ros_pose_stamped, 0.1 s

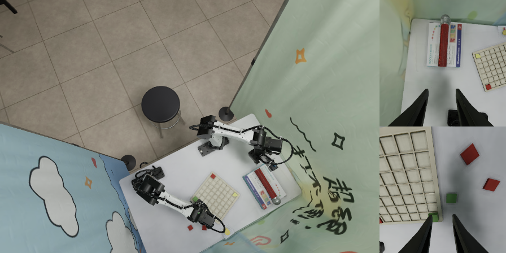R 289 -37 61, 9 6 -99, 31 -95 -3, 36. L 206 378 198, 48 3 -88, 8 -100 1, 50. Camera 133 -10 1358, -22 11 -97, 46 89 0
right_pose: {position: {x: 0.2885, y: -0.0370, z: 0.0609}, orientation: {x: -0.986, y: -0.157, z: -0.047, w: 0.025}}
right_gripper: {position: 0.0363}
left_pose: {position: {x: 0.2063, y: 0.3781, z: 0.1977}, orientation: {x: -0.968, y: -0.042, z: -0.247, w: 0.005}}
left_gripper: {position: 0.0499}

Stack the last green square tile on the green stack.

right_pose: {position: {x: 0.3032, y: -0.0502, z: 0.0487}, orientation: {x: -0.992, y: -0.127, z: -0.015, w: 0.011}}
right_gripper: {position: 0.0370}
left_gripper: {position: 0.0497}
